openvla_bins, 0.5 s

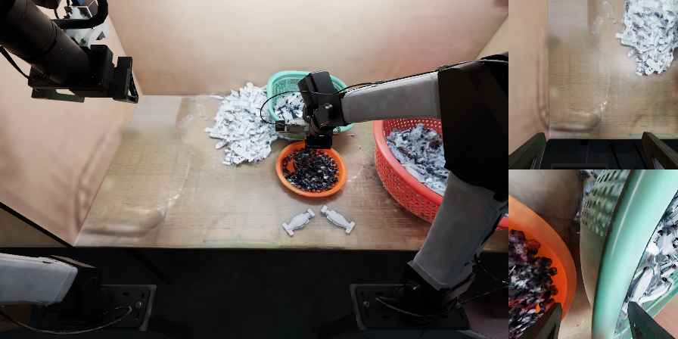R 180 -110 709, 14 0 99, 4 -100 0, 64. L -254 -126 418, 0 19 98, 100 2 -1, 92. Camera 568, 0 -61 -79

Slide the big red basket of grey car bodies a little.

143 134 65 111 137 162 178 128 128 128 128 128 128 255
